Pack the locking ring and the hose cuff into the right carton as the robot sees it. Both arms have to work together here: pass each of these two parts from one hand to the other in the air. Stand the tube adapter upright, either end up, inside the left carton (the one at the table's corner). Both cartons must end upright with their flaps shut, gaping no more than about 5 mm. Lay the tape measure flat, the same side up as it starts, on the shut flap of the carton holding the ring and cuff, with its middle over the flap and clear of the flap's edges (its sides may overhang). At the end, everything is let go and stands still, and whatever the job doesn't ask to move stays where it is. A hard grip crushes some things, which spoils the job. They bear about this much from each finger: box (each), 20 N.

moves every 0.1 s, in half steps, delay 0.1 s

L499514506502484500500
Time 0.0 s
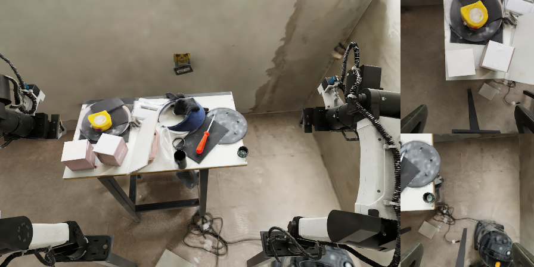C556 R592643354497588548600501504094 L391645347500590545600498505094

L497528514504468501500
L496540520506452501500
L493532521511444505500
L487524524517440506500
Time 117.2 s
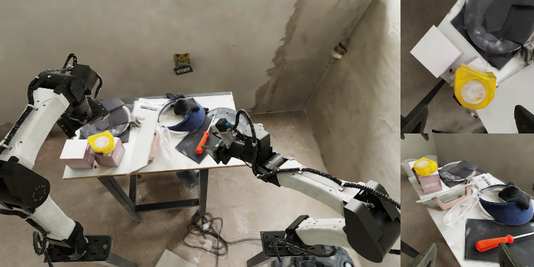C556 R510669356421534552555501583066 L408663365478595522571500571093

L503502503
L502502502
hold
hold
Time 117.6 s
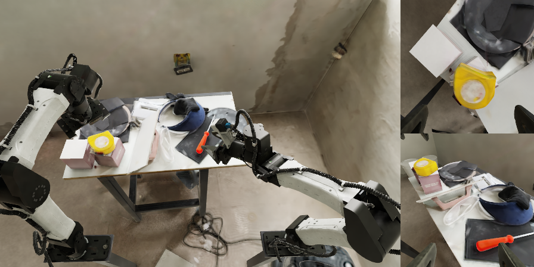C556 R510669356421534552555501583066 L408663365478595522571500571093

hold
hold
hold
hold
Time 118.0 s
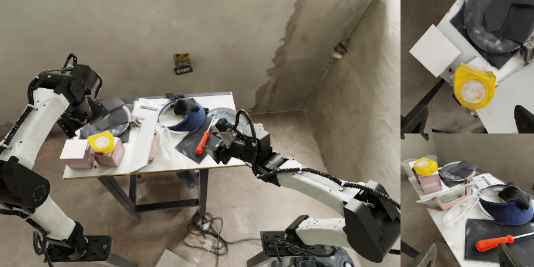C556 R510669356421534552555501583066 L408663365478595522571500571093

done
